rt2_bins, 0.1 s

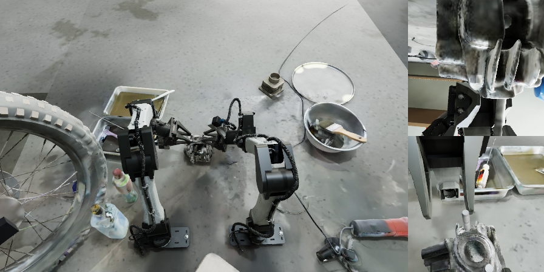R 357 2 143, 24 93 -29, 97 -25 -1, 32. L 346 73 158, -7 -87 -48, 100 -5 -6, 34. Camera -190 20 968, 56 -1 -83, -3 -100 -1

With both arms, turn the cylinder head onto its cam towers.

0 128 129 128 128 129 128 169 126 125 127 128 130 127 161
